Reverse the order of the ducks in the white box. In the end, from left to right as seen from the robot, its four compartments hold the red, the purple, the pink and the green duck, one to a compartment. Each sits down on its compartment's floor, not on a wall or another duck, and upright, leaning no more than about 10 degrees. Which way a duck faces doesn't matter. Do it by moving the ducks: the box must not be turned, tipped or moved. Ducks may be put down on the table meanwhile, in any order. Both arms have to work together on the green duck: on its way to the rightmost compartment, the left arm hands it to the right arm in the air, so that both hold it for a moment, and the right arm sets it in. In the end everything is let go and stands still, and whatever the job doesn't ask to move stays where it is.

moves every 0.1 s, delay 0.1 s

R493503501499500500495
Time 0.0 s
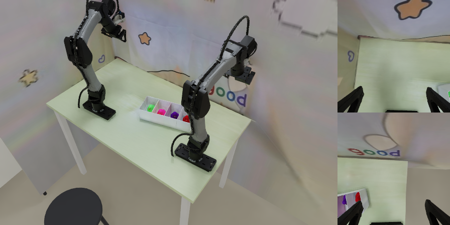C545 R580689489526587542584500446093 L431688585526589538585499447093

R486505503498499501495
R474511504497499502494
R464513505496499502494
R464513503496500502494
R465512502495502502494
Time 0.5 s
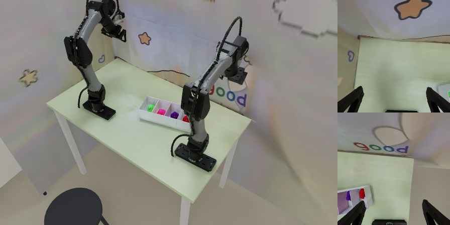C545 R570693492522589540587501451083 L431688585526589538585499447093

R465514501495503502494
R462517501493503502494
R461518500493503503494
R463517499493504502494
R463518499493504502494
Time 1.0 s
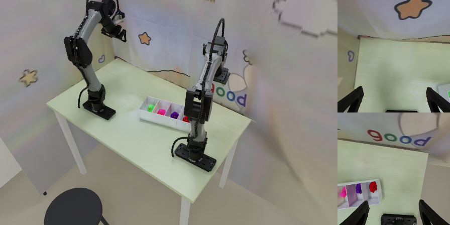C545 R553698496517592536589501455073 L431688585526589538585499447093

R463519499492504502494
R463519499492504502494
R465520500491504502494
R465521500491504501494
R465521501491504501494
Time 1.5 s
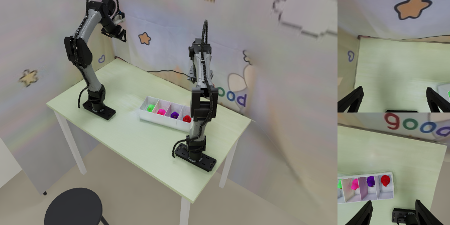C545 R536704500512594531590502457063 L431688585526589538585499447093

R464521501491504501494
R465520501492503501494
R465520501492503500494
R465519502493503500494
R464519504493502501494
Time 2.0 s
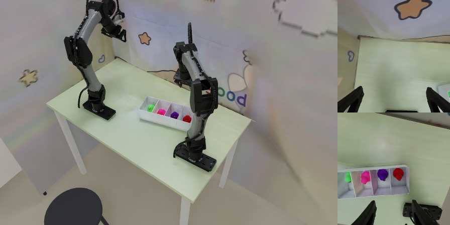C545 R519712502508597522591501459052 L431688585526589538585499447093

R463517506494502501494
R462515508494502502494
R459513508495501503494
R458514507495501503494
R458514506494500503494
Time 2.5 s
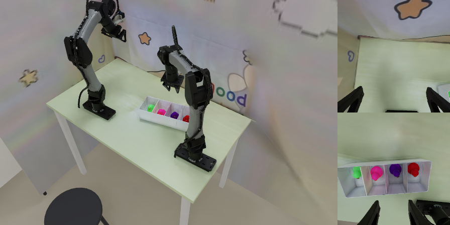C545 R503720506506599514592500460042 L431688585526589538585499447093

R458514506494500503495
R459515506493500503500
R460515504493500503500
R472510501495500502500
R475509500495500502500
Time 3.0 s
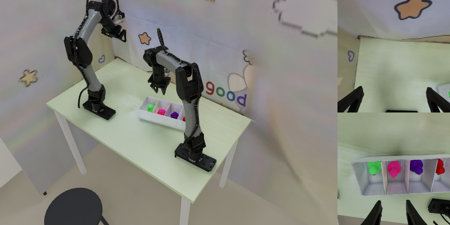C545 R487726510502600508593501462037 L431688585526589538585499447093

R478507500495500501500
R477508501495500501500
R480510498494500500500
R485509496494500500500
R489505496495500499500
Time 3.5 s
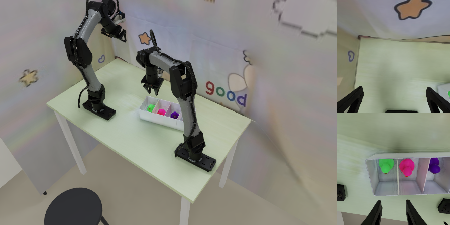C545 R478729512499600506593503462037 L431688585526589538585499447093

R491504496496500499500
R492504495496499499500
R493505494495499498500
R493506495495499498500
R492506495495499498500
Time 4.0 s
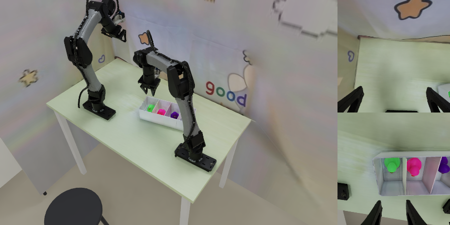C545 R474730513497600505593504463037 L431688585526589538585499447093

R496505493495500498500
R499503492495500498500
R502502492496500498500
R502502492496500497500
R502502493496500497500
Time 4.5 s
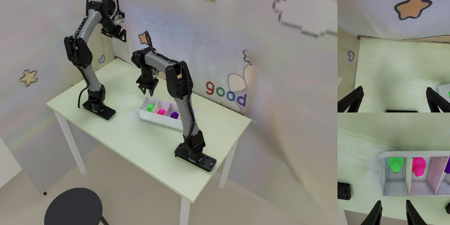C545 R473731513497600504593505463037 L431688585526589538585499447093

R502502493496499497500
R503502493496499497500
R503501494497499498500
R502500496
hold
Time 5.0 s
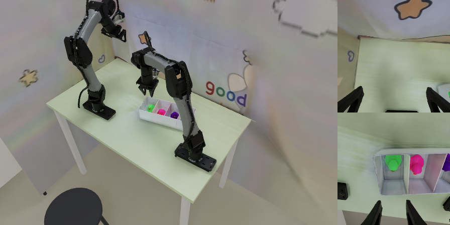C545 R473731511499600501593501463037 L431688585526589538585499447093

hold
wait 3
R501510503
R501519506501500502500
R503533509501499503500
R504542513502499504500
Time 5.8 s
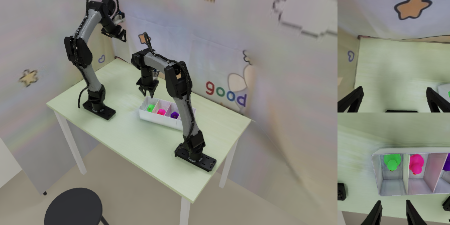C545 R474735510499600499593500464037 L431688585526589538585499447093

R502531515504499505500
R499528516505499505500
R496526515505499505500
R497524511504499504500
R498524509503500503500
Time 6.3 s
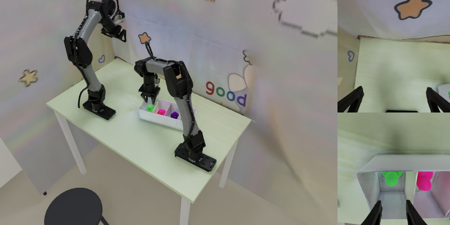C545 R474748513496600500593503465037 L431688585526589538585499447093

R499522508503500502500
R499521507
R500519506
R500515506
R501512505502500501495
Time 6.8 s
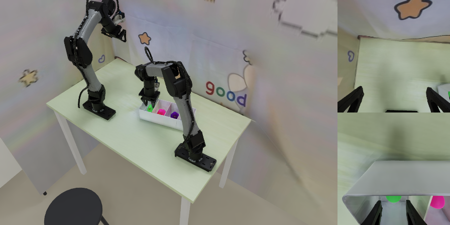C545 R474753514496600501593505465037 L431688585526589538585499447093

R501512505501500501495
R502513503501500501495
R502515503
R502513502
R502510503
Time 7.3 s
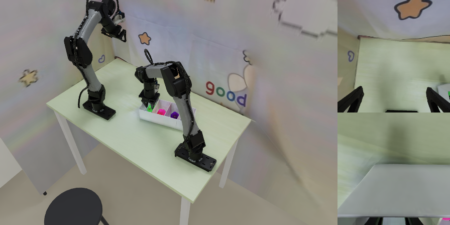C545 R473756514495600501594505465031 L431688585526589538585499447093

R502507503
R502505503
R503505502
R503505502
R503504502
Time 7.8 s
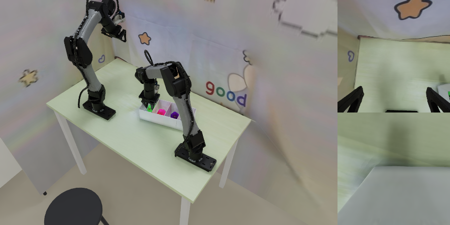C545 R474758514495600502594506465031 L431688585526589538585499447093

R501502502
hold
R500501500500500500495
R501501499500500499495
R501500499499500499494
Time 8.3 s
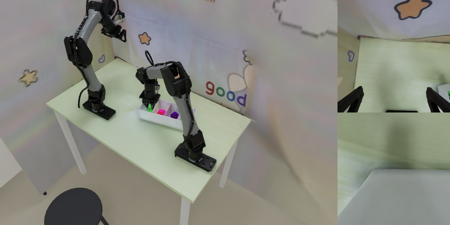C545 R474758515494600503593506465027 L431688585526589538585499447093

R500500499500500499494
R500500499500500500494
R500499500500500500494
R501499500500501500495
R500499500500500500495
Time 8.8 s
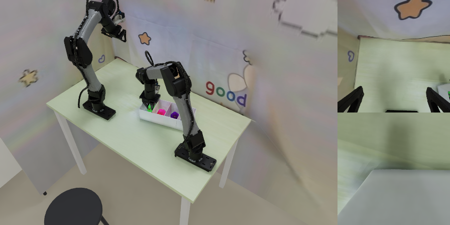C545 R474758515494600502593506465023 L431688585526589538585499447093

R500499500500500500507
hold
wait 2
R500494498 L502503498501502499495
R499489496 L505505496502505498495
R498475492 L510512490504511494494
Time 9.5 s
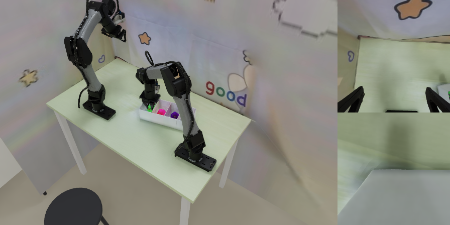C545 R474758515495600502593506465023 L431689585526589538584499446089

R498462489 L516515485507516491494
R497448488 L520515483509520488494
R496439489 L524512485511522487494
R497446492 L522507492511519488494
R500449493 L522507493511518488500
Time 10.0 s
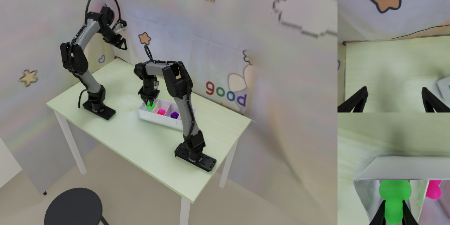C545 R473744513494600502594506465023 L437699577543583535570494429077

R502451493 L521508492511519488500
R502455494 L519507492509517489500
R502460504501499505500 L520509489510519488500
R504468511501497509500 L523510488511521486500
R504478525502494515500 L524515484512523485500
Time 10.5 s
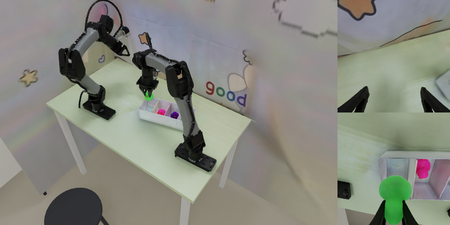C545 R472731514491600503594509466023 L442705573557576532555493417077

R503486537504492520500 L526513483513525485500
R499492529504492517500 L521504489511519487500
R492496533505490519500 L521503489512520487500
R488498539506488522500 L522505487512521486500
R487497534506489519500 L518506487510517488500
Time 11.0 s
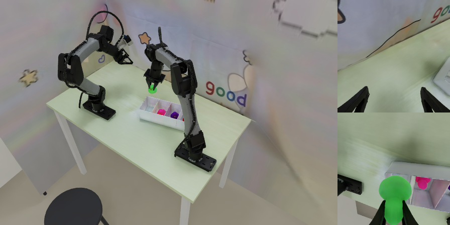C545 R476729525473596504592527471023 L448713567573564523534496406077

R490496539508490521500 L519507485509519488500
R490494541509489523500 L521506484511521486500
R488492535508490520500 L518505486509518488500
R487493537508489521500 L519507483509519488500
R489492535508490521500 L519504484510519487500
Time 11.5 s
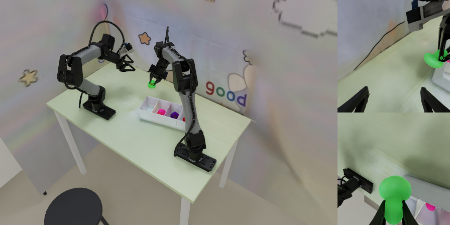C545 R477731539454588505586546479023 L453719563582555513516500401077

R489491532508491519500 L518506484509518488500
R491491524507492516500 L516507484508517488500
R490490517506493513500 L516505486508517489500
R490489513506494511500 L514504486507516489500
R491490511505495509500 L513503487506514490500
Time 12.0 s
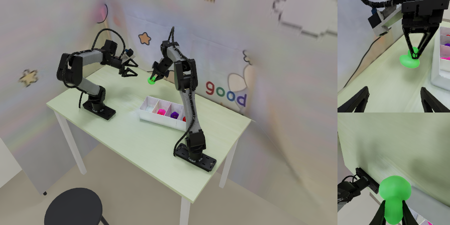C545 R476731547441580506579559487023 L458724558589546502499507400077

R492492509504496508500 L510500489505511492500
R493492508504497507500 L508500489504510493500
R495493506503498505500 L507501490503509493500
R495493506503498505500 L507504489502509493500
R495493505503498504500 L507505488502510494500
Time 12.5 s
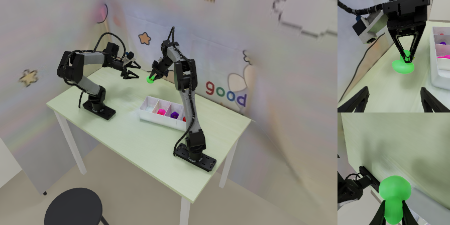C545 R475731548438578505578562489023 L460726557591541496491512401077

R495494505503498504500 L507502489502509494500
R497495504503499503500 L505500491502507495500
R498496503502499503500 L503499492501505496500
R499497503 L502499492500505496500
R499498502 L502499492499504497500
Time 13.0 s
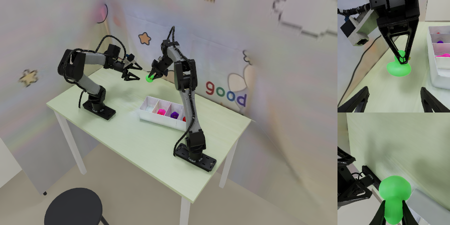C545 R474729549435576506576565492023 L461727556592539494487516402077

L501499492498504497500
L501500493498503498500
L500499496
L500500498
hold
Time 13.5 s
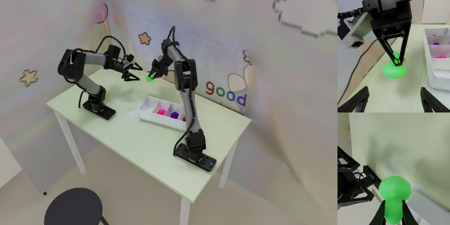C545 R474729549435576506575565492023 L462726554593536490484515403077

hold
hold
L509505500
L519508500
L525511501
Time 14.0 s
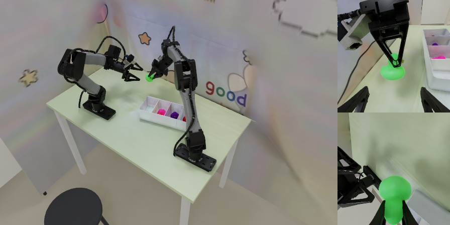C545 R474729549435576506575565492023 L464728552592535486480514403077

L525508508501496501500
L522504513503494500500
L518501514504493500500
L513501513503493500500
L511501512503493500500
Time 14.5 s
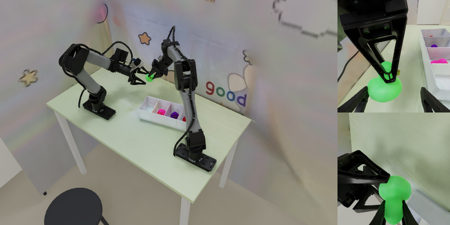C545 R474729549435576506575565492023 L472731550592536484478513403077

L510501511502494500500
L510502510502495500500
L510502510502495500500
L510502509502495500500
L508500509502495500500
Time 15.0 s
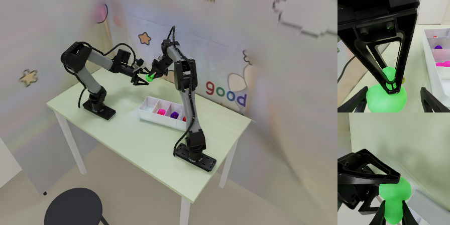C545 R474729549435576506575565492023 L476733550592536485479513403077

L505499509502495500500
L503499509502495500500
L502499509502495500500
L502500508502496500500
L501500506501496500500
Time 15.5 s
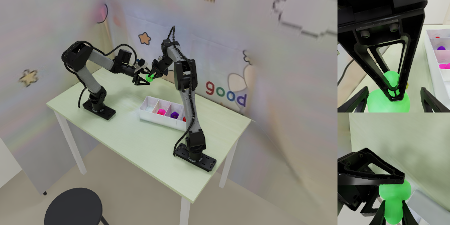C545 R474729549435576506575565492023 L476732552592536487481514403077

L500501504
L500500502500499500495
L500499501501500500495
L500499500501500500494
L500499500501500500494
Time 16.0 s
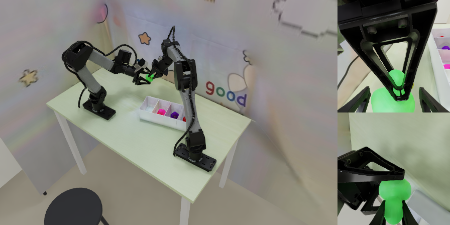C545 R474729549435576506575565492023 L476733553593537490484514402071

L500499500501500500494
L500498500500501500494
L500499499500501500494
L500498499500501500494
L500498499500501500494
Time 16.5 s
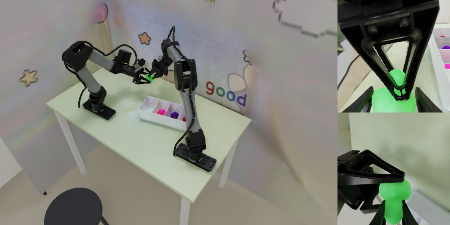C545 R474729549435576506575565492023 L476733553592537490484514402060

L500498500500501500494
L501498500500500499494
L501497500500500499494
L501497500500500499494
L501497500501500499494
